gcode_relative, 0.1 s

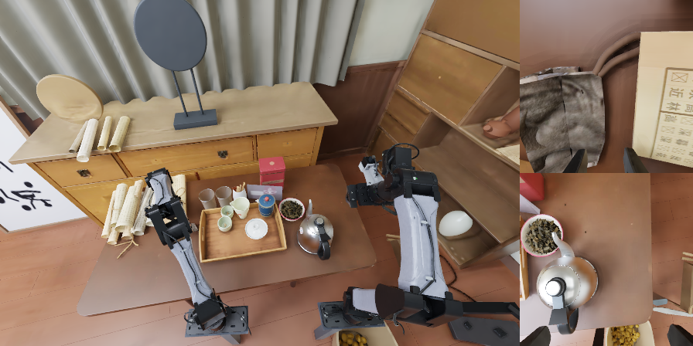R 272 -269 314, 48 1 -87, 1 -100 -1, 92. L 385 436 48, -18 -5 -98, 96 23 -19, 29. Camera -129 68 890, 68 -1 -74, -4 -100 -2

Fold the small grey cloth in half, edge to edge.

T2 G91 G1 X-0.3 Y-1.0 Z6.2 A0.1 B-0.5 C-0.1 S30.5
